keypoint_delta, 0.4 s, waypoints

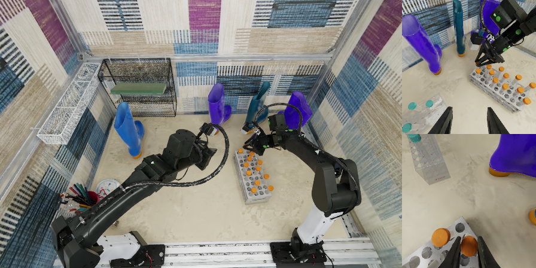R 205 756 535, -61 71 34, 49 0 87, 20. L 27 584 404, 61 47 64, 72 0 -69, 39. Camera 889, -1 78 62, 100 1 0

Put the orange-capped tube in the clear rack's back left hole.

R501480498503502502497503490 L499546499514461509507461515
